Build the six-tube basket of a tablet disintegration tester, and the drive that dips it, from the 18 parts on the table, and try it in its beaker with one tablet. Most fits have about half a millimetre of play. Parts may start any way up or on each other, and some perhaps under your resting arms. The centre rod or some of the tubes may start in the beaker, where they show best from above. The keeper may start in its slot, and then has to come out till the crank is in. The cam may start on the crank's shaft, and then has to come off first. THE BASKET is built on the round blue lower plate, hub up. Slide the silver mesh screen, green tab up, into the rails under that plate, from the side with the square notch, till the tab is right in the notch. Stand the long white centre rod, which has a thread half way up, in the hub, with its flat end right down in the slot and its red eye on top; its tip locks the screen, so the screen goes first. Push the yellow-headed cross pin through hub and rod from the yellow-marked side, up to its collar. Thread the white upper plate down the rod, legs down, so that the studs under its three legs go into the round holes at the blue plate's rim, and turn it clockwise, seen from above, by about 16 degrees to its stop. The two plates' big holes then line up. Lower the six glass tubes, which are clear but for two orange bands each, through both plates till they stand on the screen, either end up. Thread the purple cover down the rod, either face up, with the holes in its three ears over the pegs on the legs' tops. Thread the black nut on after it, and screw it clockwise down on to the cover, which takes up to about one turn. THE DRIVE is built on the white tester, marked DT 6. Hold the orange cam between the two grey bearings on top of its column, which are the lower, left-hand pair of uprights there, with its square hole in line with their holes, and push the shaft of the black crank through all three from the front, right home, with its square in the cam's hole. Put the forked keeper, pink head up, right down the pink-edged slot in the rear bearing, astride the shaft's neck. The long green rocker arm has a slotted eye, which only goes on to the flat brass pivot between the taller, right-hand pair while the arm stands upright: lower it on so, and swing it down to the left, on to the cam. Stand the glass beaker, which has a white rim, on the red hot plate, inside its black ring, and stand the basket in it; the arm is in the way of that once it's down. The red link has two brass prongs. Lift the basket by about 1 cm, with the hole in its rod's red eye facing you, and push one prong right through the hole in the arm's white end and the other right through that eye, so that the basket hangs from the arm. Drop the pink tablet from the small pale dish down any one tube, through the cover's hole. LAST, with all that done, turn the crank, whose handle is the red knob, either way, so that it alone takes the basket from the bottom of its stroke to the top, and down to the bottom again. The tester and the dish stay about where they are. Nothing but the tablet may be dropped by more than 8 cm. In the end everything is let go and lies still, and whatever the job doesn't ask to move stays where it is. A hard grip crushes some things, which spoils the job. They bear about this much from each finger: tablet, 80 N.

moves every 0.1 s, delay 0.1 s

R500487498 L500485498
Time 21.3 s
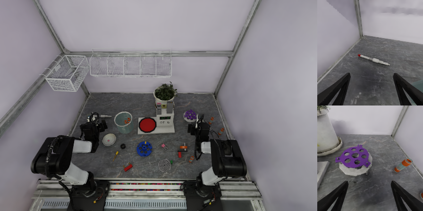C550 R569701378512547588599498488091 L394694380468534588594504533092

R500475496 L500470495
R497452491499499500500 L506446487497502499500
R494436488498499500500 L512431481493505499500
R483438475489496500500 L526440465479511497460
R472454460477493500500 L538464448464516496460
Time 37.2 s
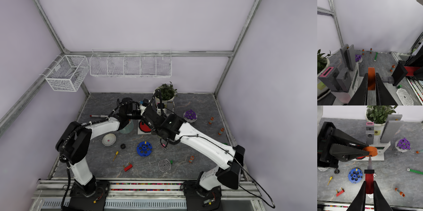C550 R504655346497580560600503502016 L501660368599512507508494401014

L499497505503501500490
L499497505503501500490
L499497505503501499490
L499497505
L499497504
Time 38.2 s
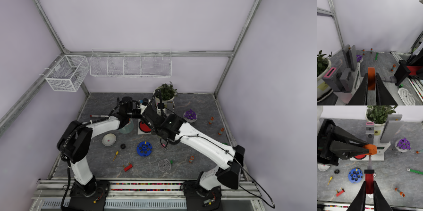C550 R504655346497580560600503502016 L501660370599512507507496400014

hold
hold
hold
hold
hold
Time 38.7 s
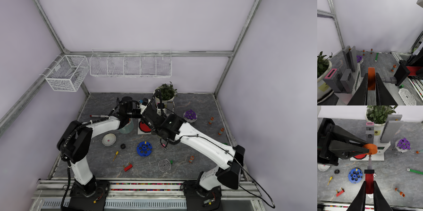C550 R504655346497580560600503502016 L501659370599511507507497400014

L492491508501500501490
L484481516
L470470530503500502490
L461466536503500502490
L464494532501501503490
L471525523498503503490
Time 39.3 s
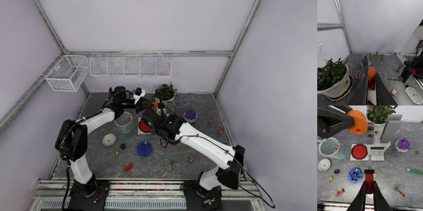C550 R504655346497580560600503502016 L489645384599508512511508401014

L494542508494505504490
L512538500494505503490
L515518494496504501490
L511505492499503500490
L507500493
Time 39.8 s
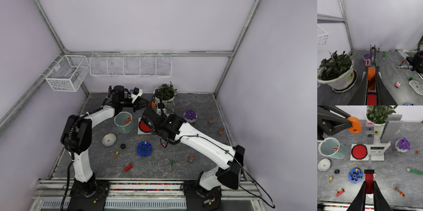C550 R504655346497580560600503502016 L488656388599511509509504400014

L504500495
L504501495
L504502495
L503502495
L503501496
L502501497
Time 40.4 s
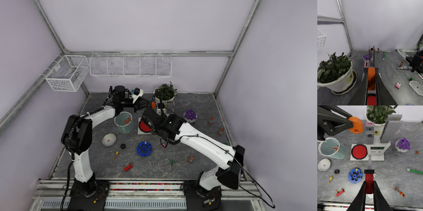C550 R504655346497580560600503502016 L489656388599511508508505400014

L500501498
L500501498
L499502498
hold
hold
L500498500
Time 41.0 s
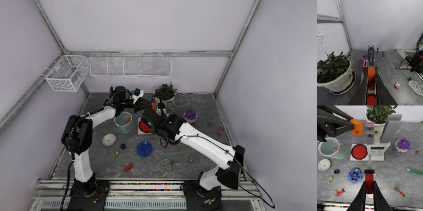C550 R504655346497580560600503502016 L489657387599511508507504400014

L500498500
L500498500
L500498500
L500498500
L500498500
L500498500
L500498500
L500498500
L500498500
L500497500
L503496500
L505494500500500499490
L505494500
L504494501
L501494503
L501494504
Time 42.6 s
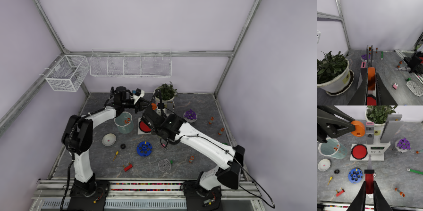C550 R504655346497580560600503502016 L490657386599512506506501400014

L500494504503499499490
L500496503
L500499502
hold
hold
